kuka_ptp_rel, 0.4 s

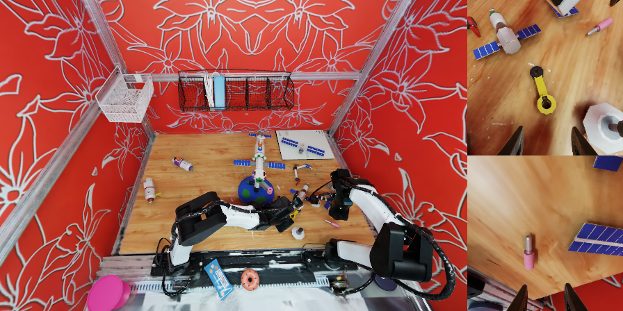R joints -8 69 42 -61 15 -72, 167 -368 69, -1 -24 -97, 89 -45 10, 37. L joints -71 110 61 4 -4 -4, 166 -155 58, 29 -65 -70, -91 -40 0, 47. Camera -148 96 863, 64 -2 -77, -3 -100 1

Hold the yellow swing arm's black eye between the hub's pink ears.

R: PTP_REL {A1 -0.09, A2 0.06, A3 0.04, A4 0.08, A5 -0.13, A6 -0.01}
R: GRIP(35.4)
L: GRIP(47.5)
